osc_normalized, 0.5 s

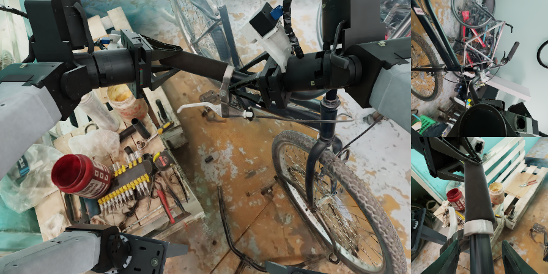R 336 16 452, 11 88 -46, 95 -23 -22, 51. L 355 142 471, 58 -72 -39, 42 -16 90, 36. Camera 58 2 827, 38 14 -91, 18 -98 -8

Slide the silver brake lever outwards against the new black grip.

[0.001, 0.003, 0.000, -0.016, -0.036, 0.012, -0.11, 0.002, 0.000, 0.000, 0.000, 0.000, 0.000, 1.00]
